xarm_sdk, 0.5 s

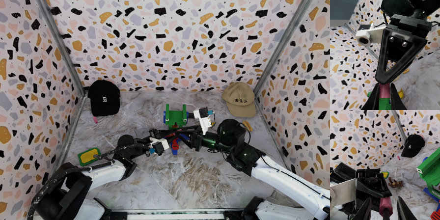R 242 -10 295, 42 89 -17, 75 -44 -50, 36. L 244 12 283, 29 -93 23, -66 -37 -66, 15. Camera -139 70 867, 65 -3 -76, -2 -100 3
right.set_servo_cartesian([241.8, -9.8, 295.4, -108.5, -58.3, -9.1])
right.set_gripper_position(332)
left.set_servo_cartesian([244.3, 11.5, 283.1, -70.5, -46.0, -176.8])
left.set_gripper_position(140)

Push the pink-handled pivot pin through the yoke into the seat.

right.set_servo_cartesian([215.8, -62.4, 301.9, -114.5, -61.1, -0.2])
right.set_gripper_position(338)
left.set_servo_cartesian([308.7, 20.4, 286.7, -88.2, -39.1, -160.6])
left.set_gripper_position(0)
